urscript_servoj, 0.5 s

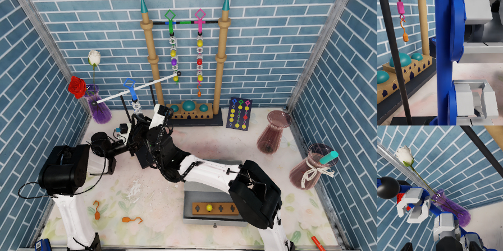R joints 55 117 89 30 25 44, 406 156 312, 86 51 3, 38 -60 -71, 49. L joints 3 121 51 69 64 2, 452 176 143, 48 -88 -1, -88 -48 -1, 20. Camera -89 -39 847, 65 3 -76, 1 -100 -3
servoj([0.9684, 2.0394, 1.5459, 0.5279, 0.4328, 0.7636]) # right
rq_move(119) # right
servoj([0.0545, 2.1164, 0.8945, 1.1993, 1.1216, 0.0282]) # left
rq_move(201) # left

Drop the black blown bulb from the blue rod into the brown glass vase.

servoj([0.9626, 2.0392, 1.5472, 0.5003, 0.4276, 0.7793]) # right
rq_move(211) # right
rq_move(227) # left
